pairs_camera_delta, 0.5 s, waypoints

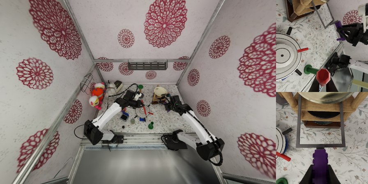R 293 138 790, -10 8 99, 98 -14 11, 21. L 46 126 725, 81 27 52, 57 -17 -80, 11. Camera 897, -1 -64 -77

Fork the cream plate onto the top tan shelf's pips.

R: position x=+13 y=+47 z=-34 rotation rx=-1.5 ry=+1.2 rz=+0.7 grip=-12 | L: position x=+74 y=-18 z=-18 rotation rx=-34.8 ry=+16.2 rz=-4.6 grip=-11
